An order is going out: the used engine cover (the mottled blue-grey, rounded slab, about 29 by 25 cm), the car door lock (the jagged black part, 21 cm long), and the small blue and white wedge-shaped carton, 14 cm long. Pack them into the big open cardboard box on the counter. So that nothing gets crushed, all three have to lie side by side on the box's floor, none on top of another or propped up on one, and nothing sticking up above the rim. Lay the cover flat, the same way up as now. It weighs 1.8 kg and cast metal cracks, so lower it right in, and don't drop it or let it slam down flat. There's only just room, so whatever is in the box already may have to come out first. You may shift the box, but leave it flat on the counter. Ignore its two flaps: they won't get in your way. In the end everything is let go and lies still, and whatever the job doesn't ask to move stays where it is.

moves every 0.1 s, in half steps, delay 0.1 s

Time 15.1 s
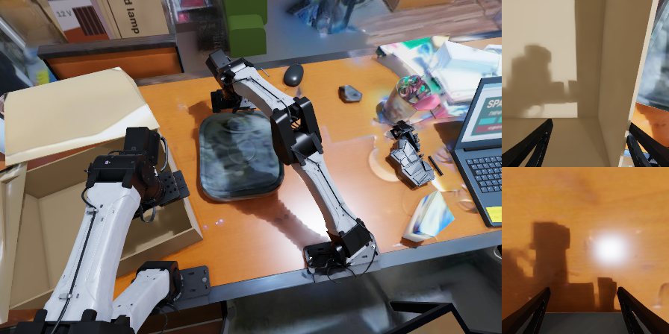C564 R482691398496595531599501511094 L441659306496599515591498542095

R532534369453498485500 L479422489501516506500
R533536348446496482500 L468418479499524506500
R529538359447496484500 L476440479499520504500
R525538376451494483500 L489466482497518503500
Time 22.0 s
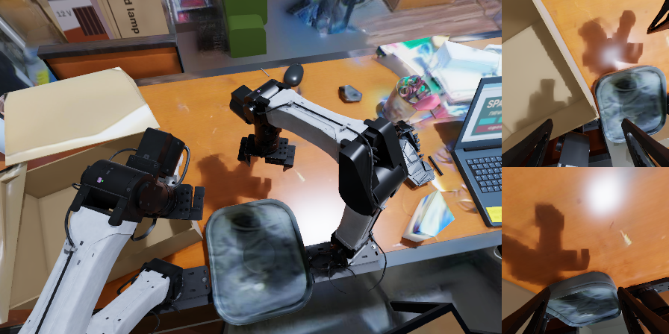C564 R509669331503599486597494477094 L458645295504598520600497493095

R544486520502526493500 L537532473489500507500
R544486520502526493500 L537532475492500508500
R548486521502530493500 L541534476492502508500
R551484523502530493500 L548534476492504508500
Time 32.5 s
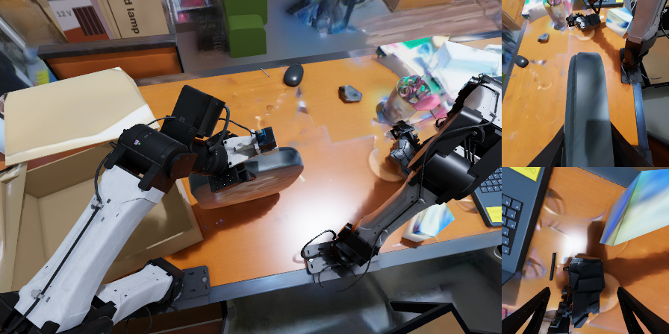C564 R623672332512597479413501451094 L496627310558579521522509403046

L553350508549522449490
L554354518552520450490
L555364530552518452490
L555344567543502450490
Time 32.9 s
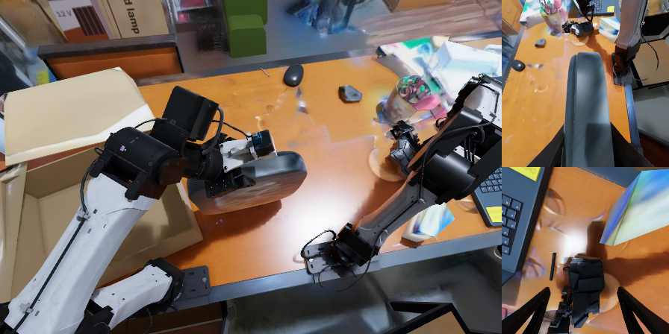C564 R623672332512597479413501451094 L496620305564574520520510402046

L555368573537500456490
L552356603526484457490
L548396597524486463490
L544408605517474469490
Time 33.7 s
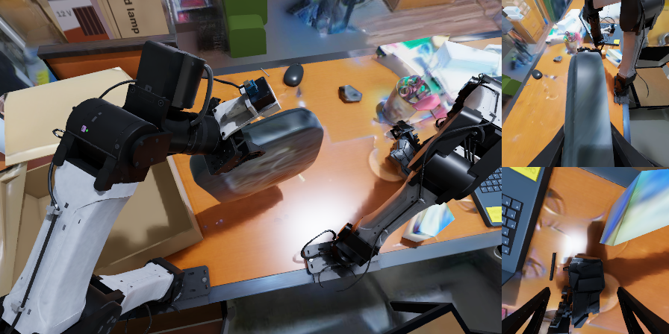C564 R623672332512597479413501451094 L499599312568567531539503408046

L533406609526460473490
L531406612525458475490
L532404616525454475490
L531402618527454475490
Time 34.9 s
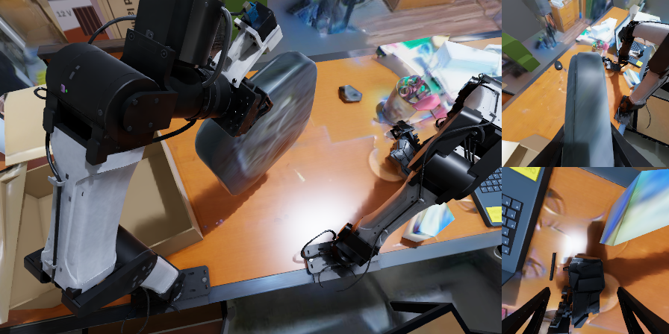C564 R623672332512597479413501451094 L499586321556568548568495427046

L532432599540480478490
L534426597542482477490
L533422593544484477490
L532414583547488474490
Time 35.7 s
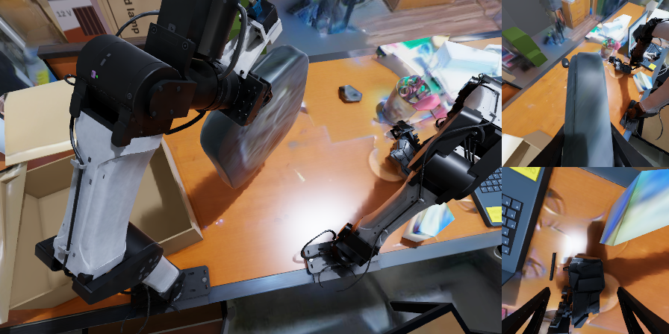C564 R623672332512597479413501451094 L500588329549568554575498434046

L527416537537502475490
L525418533536502477490
L525418533536502477490
L500434525530494478490
L476452518522486482490
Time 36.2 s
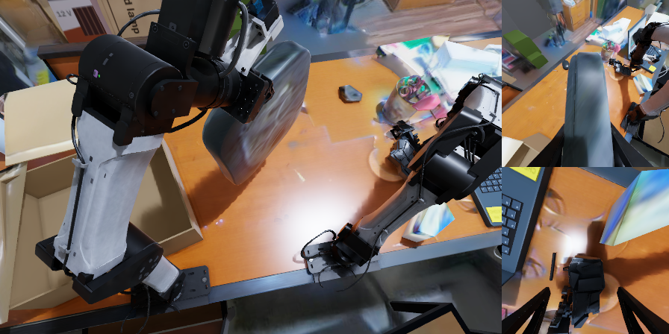C564 R623672332512597479413501451094 L500588329550568554575498434046

L476452518522486482490
L457446525525478484490
L443440537529470483490
L430442544529464485490
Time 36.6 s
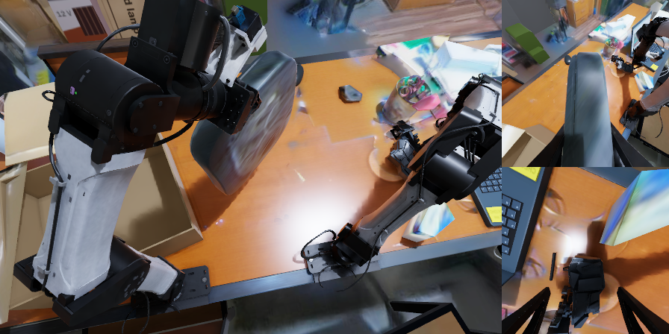C564 R623672332512597479413501451094 L492589325546569556579496439046

L423442546530460487490
L421444548530460489490
L419448549529460491490
L452454549527472491490
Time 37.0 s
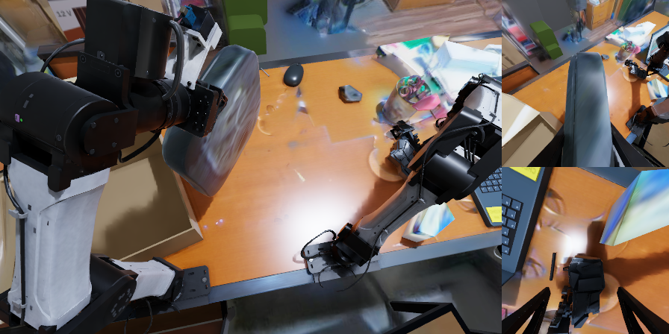C564 R623672332512597479413501451094 L476587325534567566590498456046

L452456549525474492490
L446458550525472492490
L434458549525468492490
L450458549525476494490
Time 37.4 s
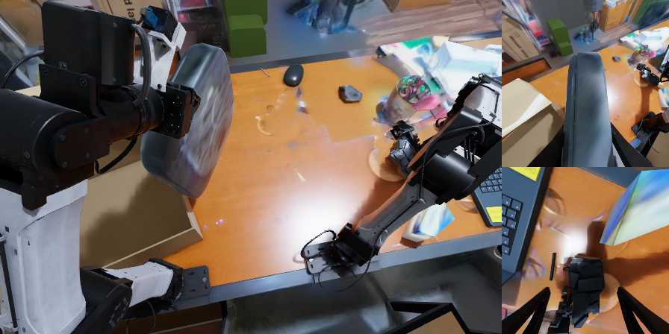C564 R623672332512597479413501451094 L466587324525568569595497468046

L442456547526474496490
L433456547526474498490
L444458549526478496490
L437460546525474500490
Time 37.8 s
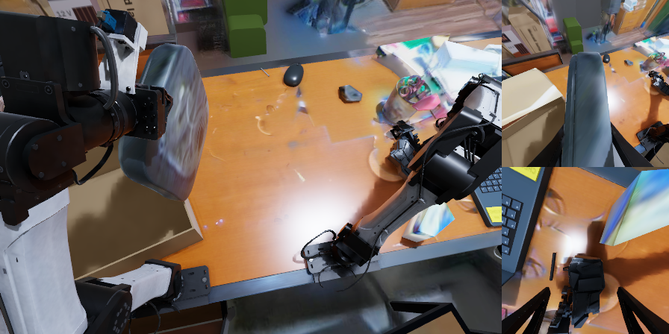C564 R623672332512597479413501451094 L455587322514567573599497483046

L432460543523470503490
L430460544523470503490
L430462542523468503490
L429460540524468505490
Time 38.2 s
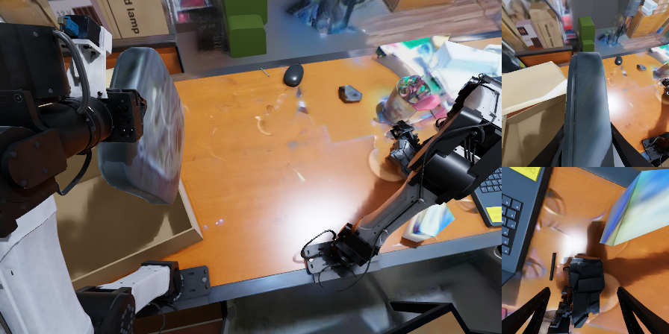C564 R623672332512597479413501451094 L445587320503567574600498498046

L433460539524470505490
L434462541524470505490
L423470537522468505490
L412478534520468505490
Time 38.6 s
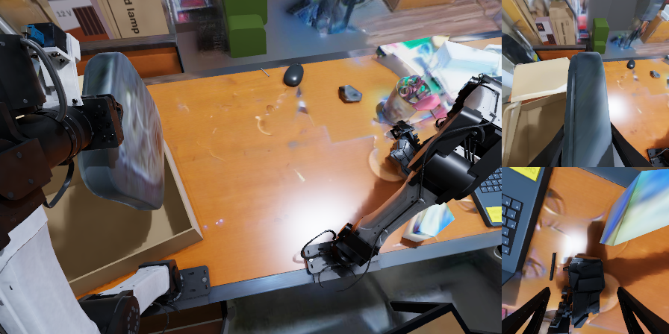C564 R623672332512597479413501451094 L436587316492567574599498512046

L400482530520468505490
L422474542520478507490
L435474547521492509490
L447476554521504509490
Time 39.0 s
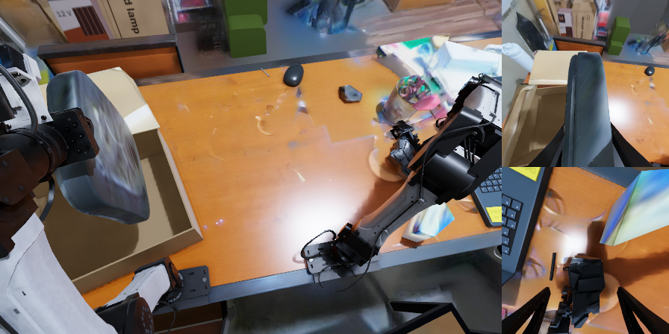C564 R623672332512597479413501451094 L424590310478569569595499531046

L440488550519510504490
L426498543517512504490
L422496544518514506490
L426500543516516508490
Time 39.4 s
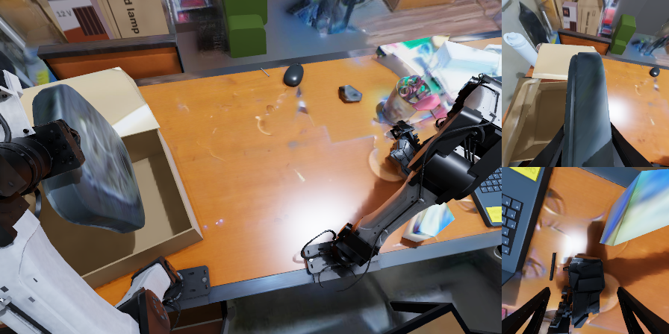C564 R623672332512597479413501451094 L416595306478572566593494537046

L435500545518522508490
L435504545519524504490
L432508543520524499490
L423514539520522497490
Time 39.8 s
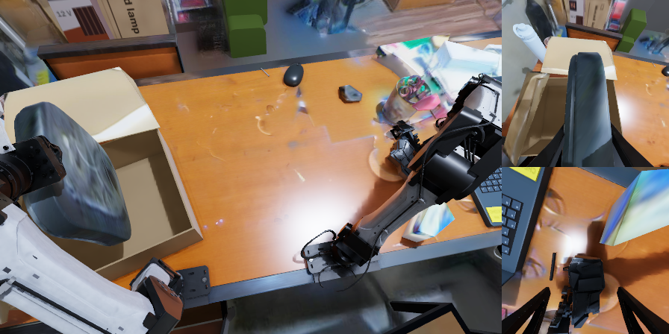C564 R623672332512597479413501451094 L408599302476573564592496539046

L414522537519522495490
L422522542519522493490
L419526538519522493490
L420528534520522491490
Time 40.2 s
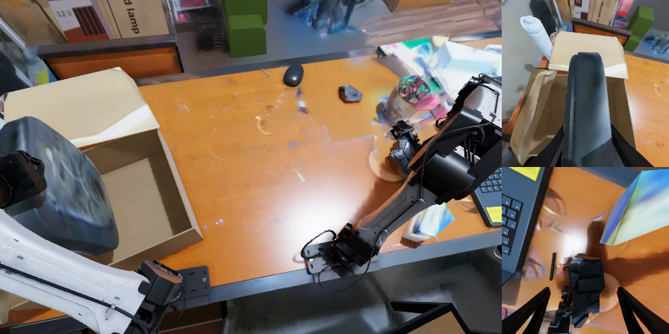C564 R623672332512597479413501451094 L398605299475575561591497541046

L435520536524522490490
L432526533524520488490
L431532529526520488490
L444526532527520485490
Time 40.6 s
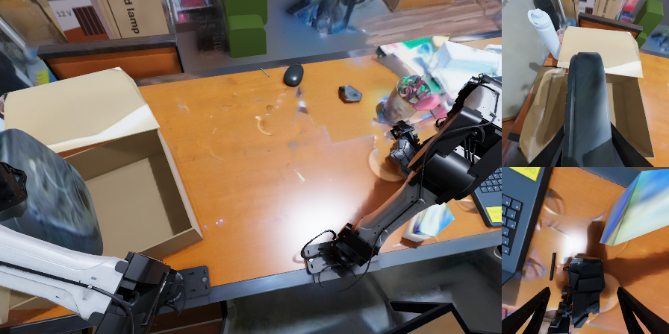C564 R623672332512597479413501451094 L388609296474576560590498543046

L442532531529520485490
L437536528529522485490
L447530529531522484490
L445540528531522484490
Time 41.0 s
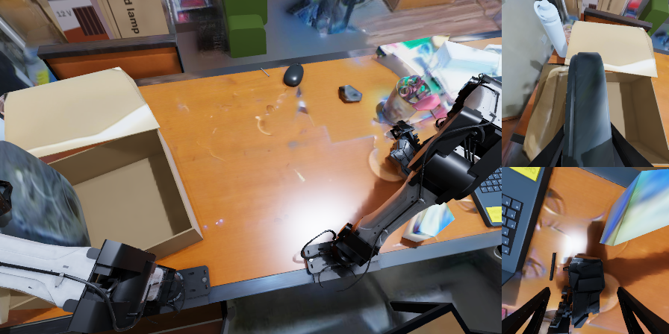C564 R623672332512597479413501451094 L378615293474577559590497543046

L447546527533520484490
L467534533535520483490
L485540539535520483490
L503542545537520483490
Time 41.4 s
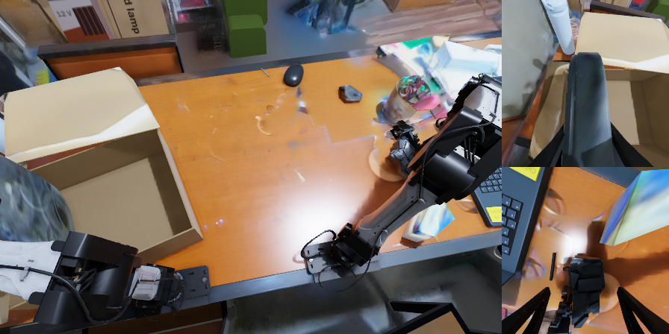C564 R623672332512597479413501451094 L369623290474578557590499543046

L514530548536520481490
L519522536530514478490
L521524528521512474490
L520532522516510473490
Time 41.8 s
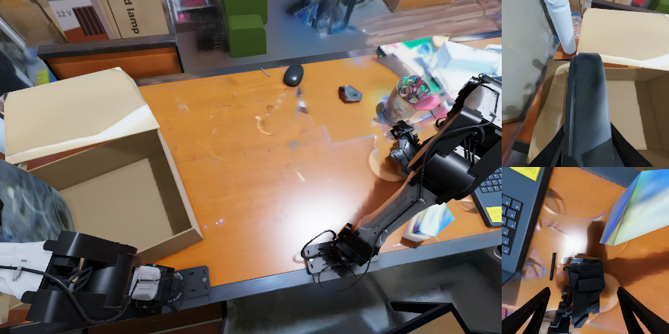C564 R623672332512597479413501451094 L368626290474577559591498543046

L520534522516510473490
L519540518513508470490
L518544514511508469490
L517550512507506469490
L516554508505506468490
L516558506502504467490
L515564501500502465490
L515564501500502465490
L515564501500502465490
L517564502500504465490
L517564502500504465490
L517564502500504465490
L517562502500504465490
L517562504498504467490
L518560506498504467490
L518560506498504467490
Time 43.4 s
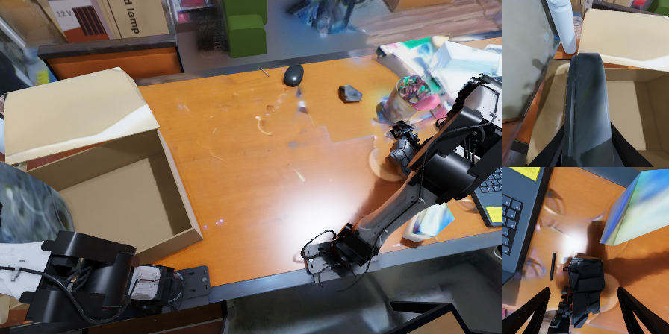C564 R623672332512597479413501451094 L367627289474576559590497543046

L547570505489504472490
L575580504481504474490
L591582511475504483490
L599584511470504485490
L594582512469502491490
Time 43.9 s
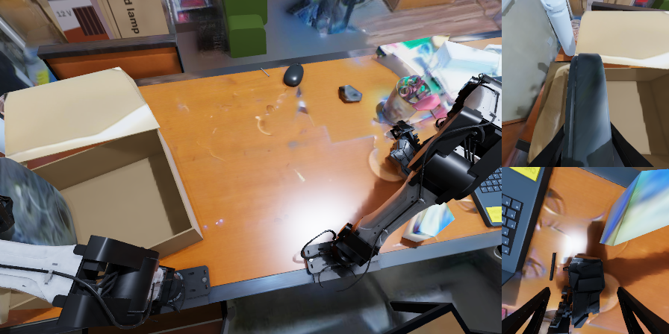C564 R623672332512597479413501451094 L374626292466575557590509542046

L587578512468500495490
L576576508468496497490
L564572503468494497490
L555568499465486500540
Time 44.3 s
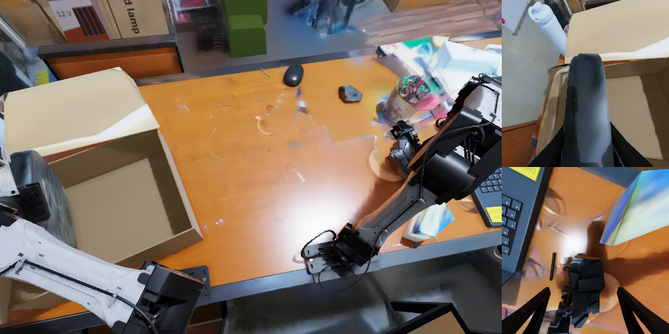C564 R623672332512597479413501451094 L385628298456573552589528536046

L551564498462482505540
L549564488455476509540
L536572469448464513511
L518560455444456522505
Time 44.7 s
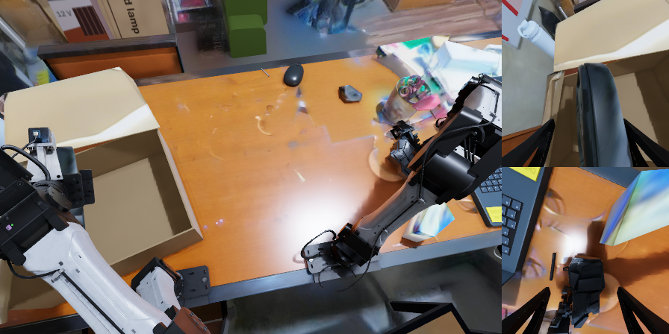C564 R623672332512597479413501451094 L397630306451572549587540527094

L509554444441450527500
L497546435443450528500
L487542429443450528500
L479532423443452535500
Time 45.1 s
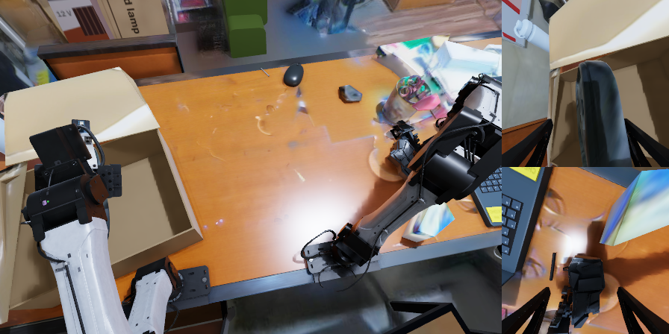C564 R623672332512597479413501451094 L405634308442573537582552526095

L474524420438454542500
L471514414436454549500
L463504408432456558500
L454522406435456553500
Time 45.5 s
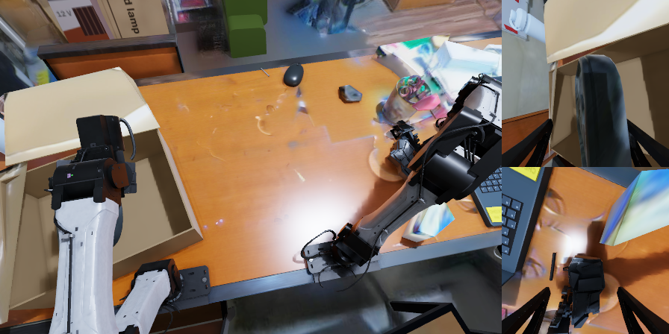C564 R623672332512597479413501451094 L409639310436573525577559526095

L450542403434458549500
L443562403434460543500
L446576404435466538500
L448572406437472536500
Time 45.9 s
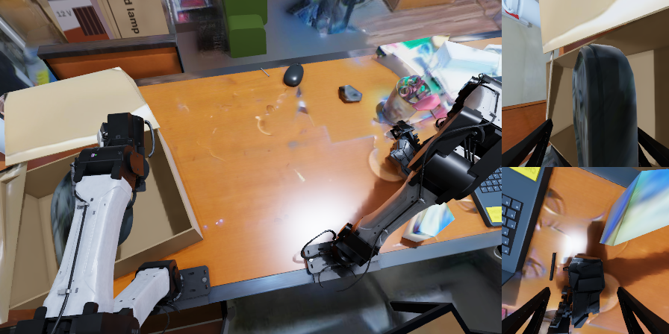C564 R623672332512597479413501451094 L408649310432572512572563531095

L451564407441476537500
L457552416445480536500
L459542426451482537500
L466536430453486536500
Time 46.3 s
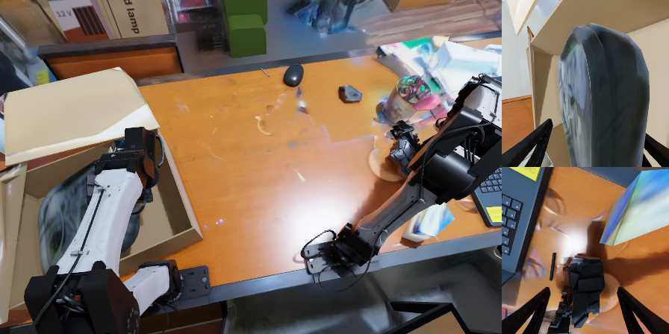C564 R623672332512597479413501451094 L407664307432573500570566528095

L470534429456488538500
L475530430457492535500
L475526432459492533500
L476520434464492529500
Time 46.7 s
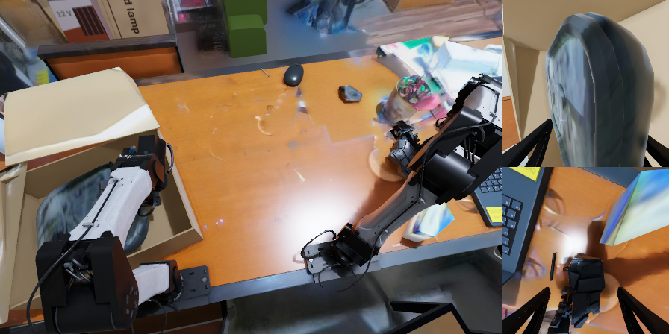C564 R623672332512597479413501451094 L409674307432573498570566528095

L477520438465492527500
L481518439469494524500
L483516440470494520500
L488512441471494517500
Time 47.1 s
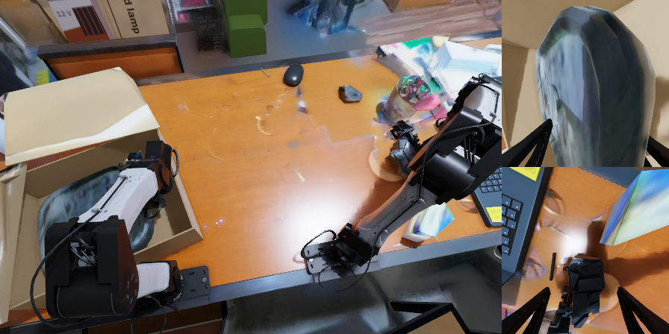C564 R623672332512597479413501451094 L410680308432574498570565529095

L492510442471494515500
L496506443470492513500
L500504440470492511500
L497500437470492511500
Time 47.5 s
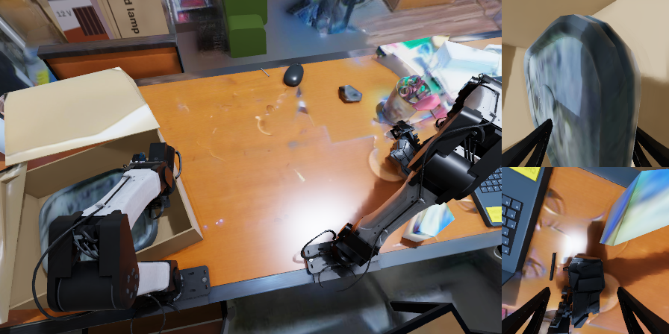C564 R623672332512597479413501451094 L414684309437578500574560531095

L494494434468492512500
L485490430465492515500
L489492429465494510500
L495496427464494505500
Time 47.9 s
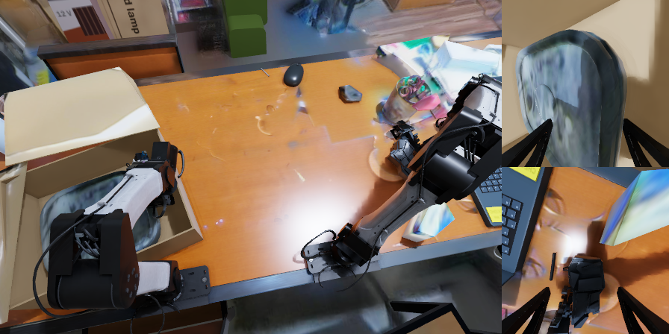C564 R623672332512597479413501451094 L415684311439579503575556535095

L499504422463496501500
L505510420462494495500
L503510419460494497500
L498510416457496502500
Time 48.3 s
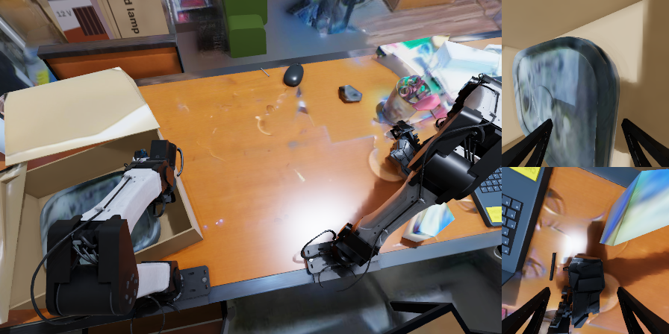C564 R623672332512597479413501451094 L417684312443582506578551536095

L494508415456496507500
L489508414457496508500
L489506414455494509500
L487506413455494509500
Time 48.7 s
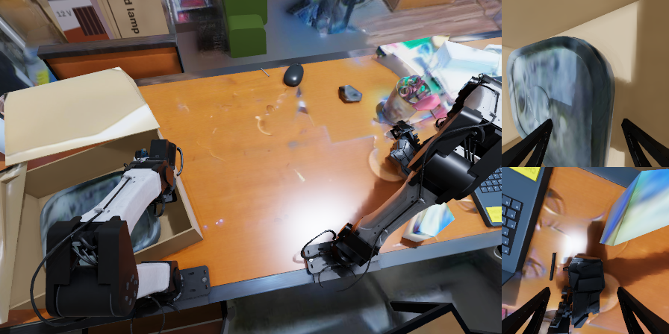C564 R623672332512597479413501451094 L418684313445583506579550537095

L488506416457496508500
L488506425459498508500
L492504432465498507500
L494502442470500505500
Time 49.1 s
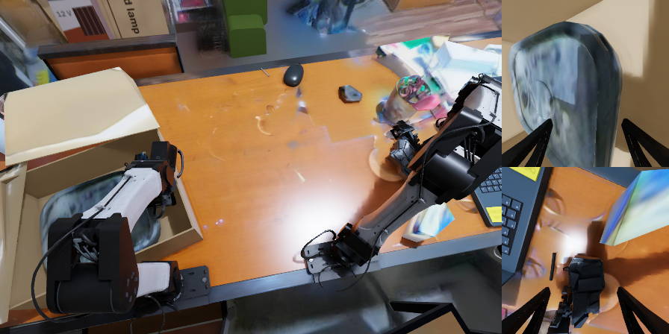C564 R623672332512597479413501451094 L417685308443582499577555534095

L496500451476500504500
L498500459480500501500
L499502463482500500500
L499502463482500500500
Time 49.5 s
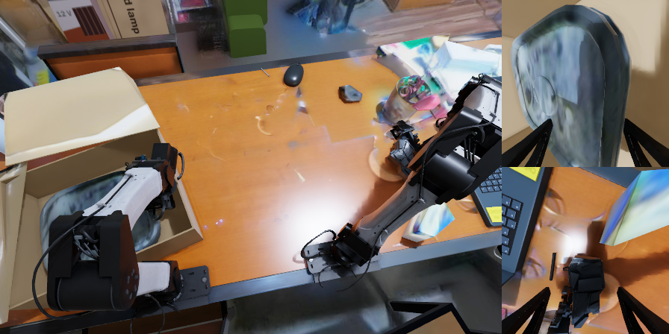C564 R623672332512597479413501451094 L416684307442581496576556533095

L500502465482502500500
L500502467482502500500
L499500471484502500500
L500500473486502501500
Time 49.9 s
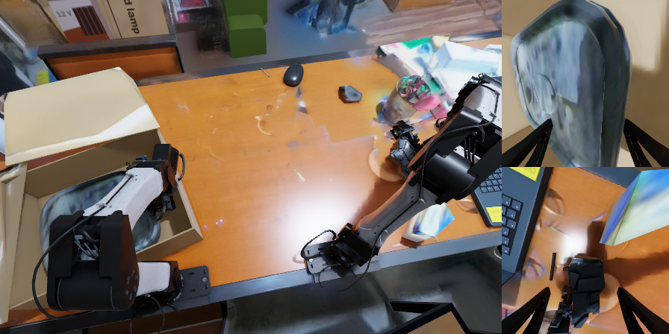C564 R623672332512597479413501451094 L417684306442581495576557531095

L498500476488502501500
L497500478488500501500
L495500481490500500500
L497500480490500500500
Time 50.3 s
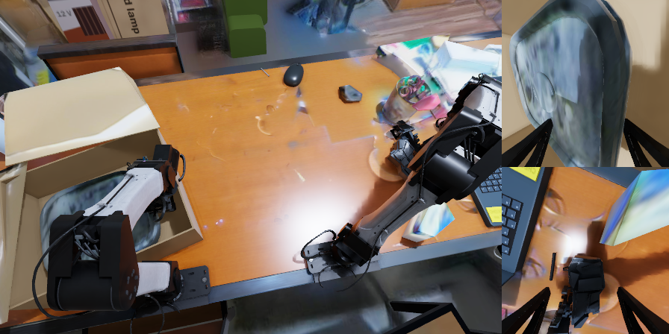C564 R623672332512597479413501451094 L417684305442581494576557531095

R493510506500492500500 L508496498500500502500
R486522510500484500500 L518492514509500504500
R488550509500484500500 L507484537511500503500
R490570509500486498500 L491478566517498502500
R498580511503492497500 L470476579522496505500
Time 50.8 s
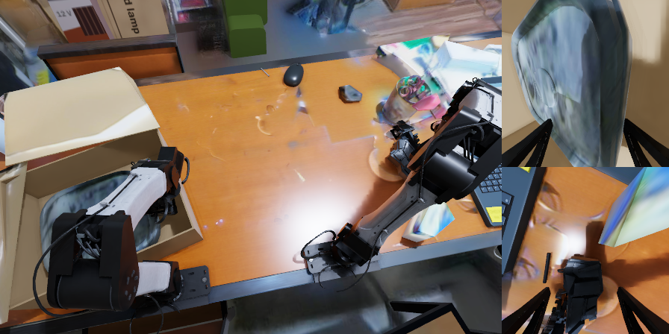C564 R621678331511597478415498448094 L418684303440580490576560525095

R505588513503494495500 L454472581527496510500
R508578515503494495500 L436466584535496518500
R502570508 L418460586538494528500
R499546504500496500492 L406454589540494536500
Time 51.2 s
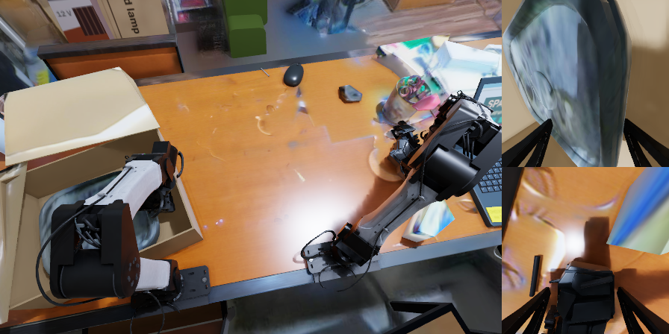C564 R622689332512597479415499447094 L416684305445582487579557524095

R502520508503496497492 L399448591541494540500
R502506508503496497460 L413450583539496540500
R500502508501496498460 L426450578536496539500
R500500508501496498460 L436450573536494537500
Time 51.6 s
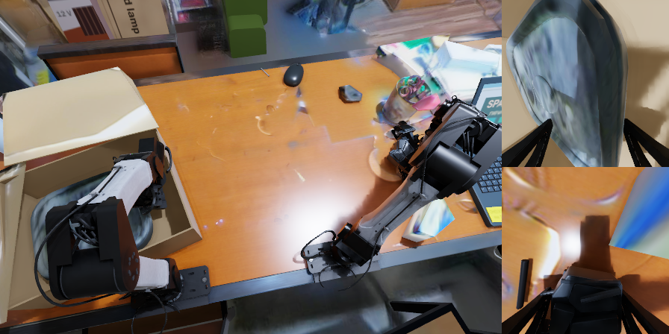C564 R622691332513597479415499447089 L411684306444582488578557524095

R500500508501496498460 L437450571538492538500
R498486507501488498490 L453444571536492530500
R496472507501482498490 L470436571534494523500
R489462507501472498490 L485430572537494509500
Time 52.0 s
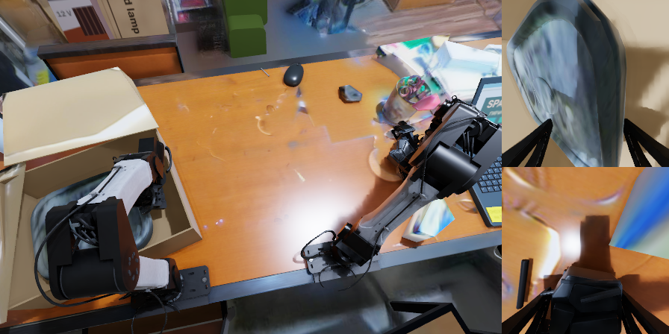C564 R622691332513597479416499446089 L411684307444582487578558524095

R483454508503462497490 L502428574541494498500
R479454507503454497490 L516438566545494481500
R474462504501450498490 L531454558547494466500
R476476504501448498490 L537468557551496455500
